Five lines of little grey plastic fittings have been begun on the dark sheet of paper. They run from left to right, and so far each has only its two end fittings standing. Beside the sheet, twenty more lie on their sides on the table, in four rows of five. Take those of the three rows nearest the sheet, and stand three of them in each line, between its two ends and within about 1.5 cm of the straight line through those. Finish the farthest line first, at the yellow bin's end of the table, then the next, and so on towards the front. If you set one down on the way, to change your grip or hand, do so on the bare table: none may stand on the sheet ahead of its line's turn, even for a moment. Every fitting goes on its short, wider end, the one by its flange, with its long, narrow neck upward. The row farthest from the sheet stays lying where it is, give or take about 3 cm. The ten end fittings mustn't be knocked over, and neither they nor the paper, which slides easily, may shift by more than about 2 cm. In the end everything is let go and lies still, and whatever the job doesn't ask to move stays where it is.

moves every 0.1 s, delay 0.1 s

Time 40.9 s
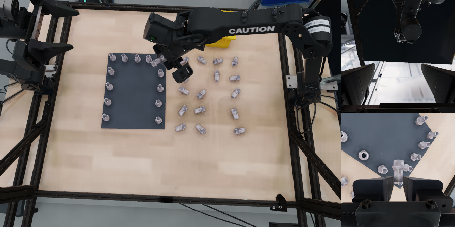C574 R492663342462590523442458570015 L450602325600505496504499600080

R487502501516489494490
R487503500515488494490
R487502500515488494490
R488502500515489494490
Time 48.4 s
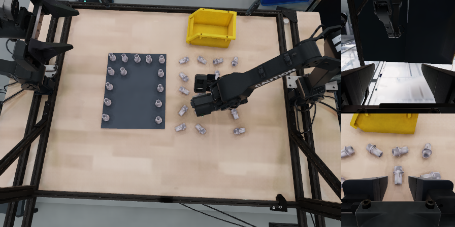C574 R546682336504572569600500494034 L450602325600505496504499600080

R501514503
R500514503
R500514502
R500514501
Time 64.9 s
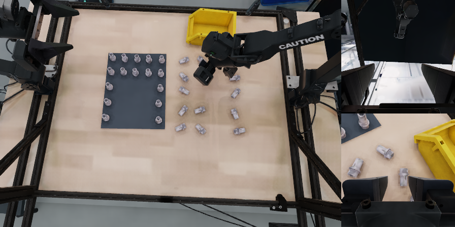C574 R535681353465584542558485580035 L450602325600505496504499600080

R505500500
hold
hold
hold
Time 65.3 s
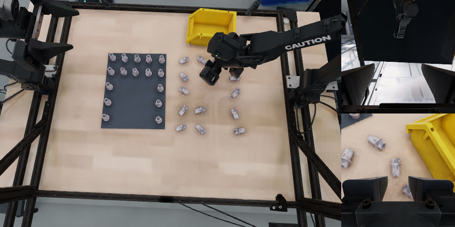C574 R538682353467584543559483579035 L450602325600505496504499600080

hold
R498504502
R496508503
R495510503
R495509503
R496510502
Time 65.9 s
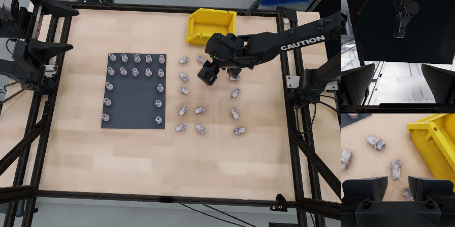C574 R537684354466584543559483579035 L450602325600505496504499600080

R496510503
R497511502
R498511501
R499508501500500499472
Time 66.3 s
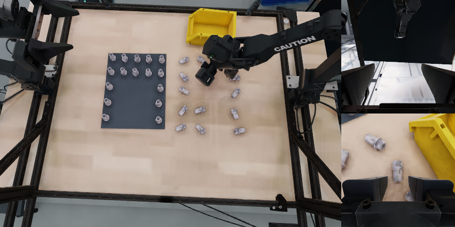C574 R536688355466584543559483579035 L450602325600505496504499600080

R499504500500499500472
R500495500500499500484
R500489500500500500493
R484474493505507500493
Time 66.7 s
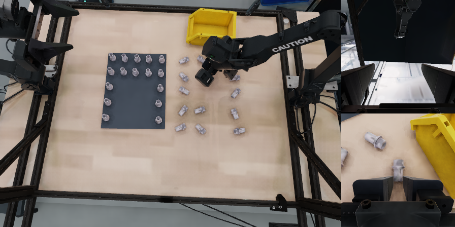C574 R535689356467584543558483579015 L450602325600505496504499600080

R467463487510514500493
R459457483512517501490
R461459485512517500490
R477475491507510500490
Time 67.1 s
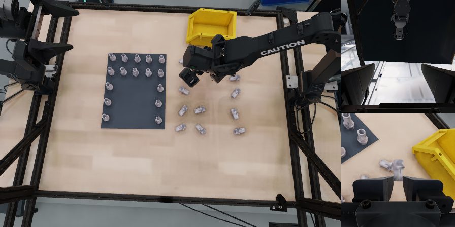C574 R522675351476577559571473565015 L450602325600505496504499600080

R492491497503503500490
hold
hold
hold
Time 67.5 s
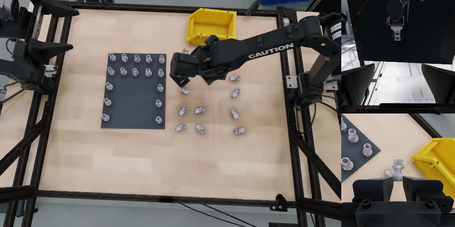C574 R518671350480574564574469560015 L450602325600505496504499600080

hold
R492494497498505507490
R485489494496511513490
R476482490495513516490
R472479488495513516490
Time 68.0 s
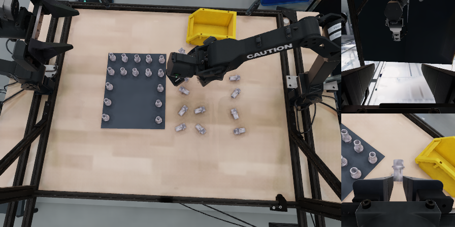C574 R514668348477573564582480553015 L450602325600505496504499600080

R473480489495512516490
R476482490494512516490
R482492493494512516490
R486498495494512515490
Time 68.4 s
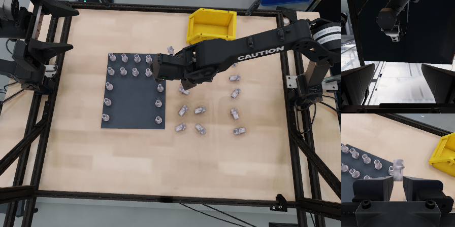C574 R504661344472571564592502538015 L450602325600505496504499600080

R488503495494512515490
R487501496494512516490
R487502496493512516490
R487502496493512516490
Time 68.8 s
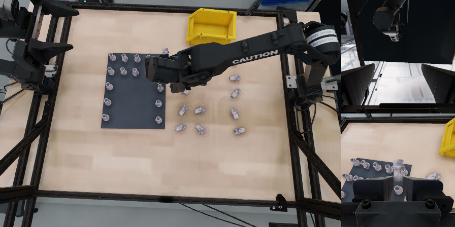C574 R498661343467569564594525521015 L450602325600505496504499600080

R487503495493512516490
R488503494493512516490
R488502495493511516490
R488502495492511515490
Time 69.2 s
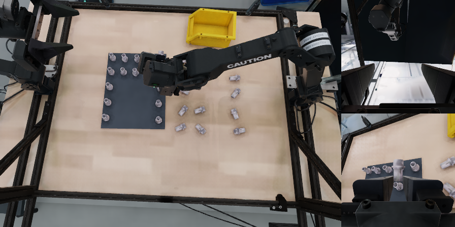C574 R493662341462567564588547503015 L450602325600505496504499600080

R487503496492511515490
R487502496492511516490
R487502495492511516490
R487503495491511515490
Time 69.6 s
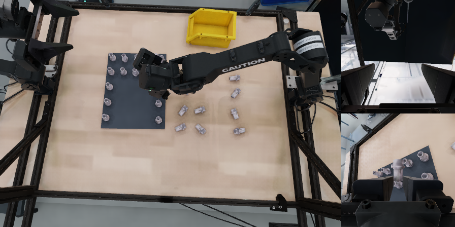C574 R488664339458564564575565485015 L450602325600505496504499600080

R488503495491510515490
R488503495491510516490
R488503495491510516490
R488503496490510516490
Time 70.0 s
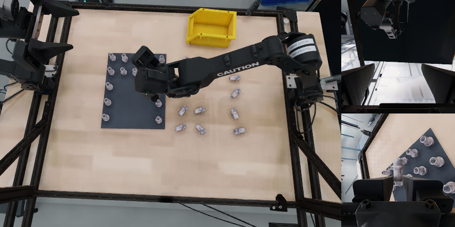C574 R483665337453561564555577467015 L450602325600505496504499600080

R488503496490510515490
R487503495490510515490
R487503495490510515490
R488504495490510516490
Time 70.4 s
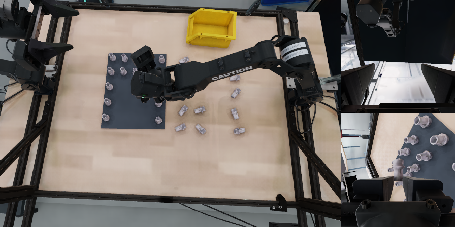C574 R478666335450558564532581451015 L450602325600505496504499600080

R488504496490510516490
R488504496490509515490
R488504496489509515490
R488504495489509515490
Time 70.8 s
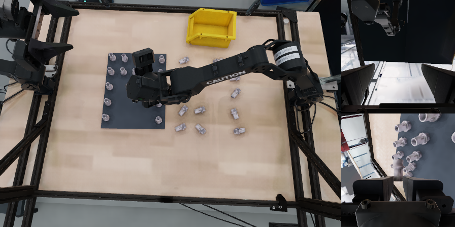C574 R473668334446555564506578438015 L450602325600505496504499600080

R488505495489509516490
R488505496489508515490
R488505496489508515490
R489505496488509515490
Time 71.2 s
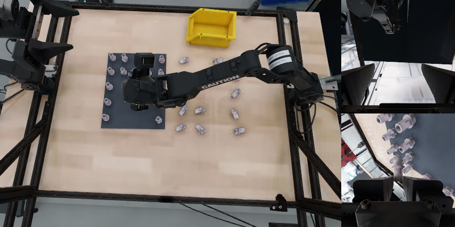C574 R468670332442551563482568429015 L450602325600505496504499600080

R489506495488508515490
R489506496488508515490
R488507496488508515490
R489507496488508515490
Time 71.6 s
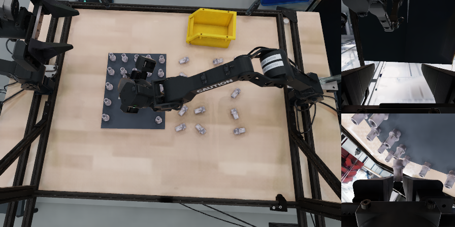C574 R463672330439548563460550423015 L450602325600505496504499600080

R490508496488508515490
R490508496488507515490
R491509497487507515490
R492511498487507515490
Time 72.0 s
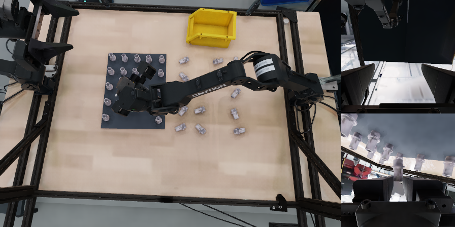C574 R459675329436544563443527423015 L450602325600505496504499600080

R494512498487507515490
R496512498487506515490
R498514499492504508490
R500515500498501502490
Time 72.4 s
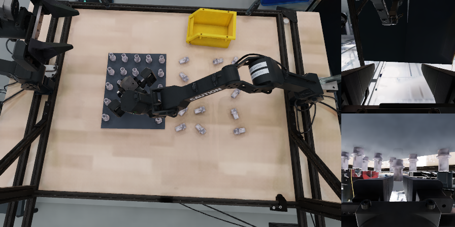C574 R457680328433541562432501426015 L450602325600505496504499600080

R500513500
R500511500
R499506500500500500521
R500504500500500500521
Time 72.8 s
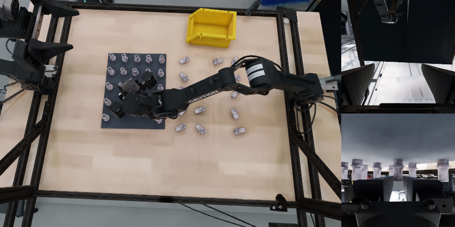C574 R457684328433540562432500426016 L450602325600505496504499600080

R500496500500500500517
R501490500
R506468498494495498500
R512450494488489496500
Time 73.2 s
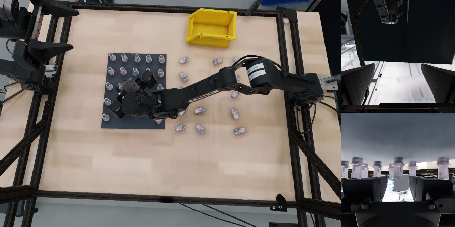C574 R458681328433541561433500426034 L450602325600505496504499600080

R515443493486487495500
R515443493486487495500
R515445493486487495500
R515443491486486495500
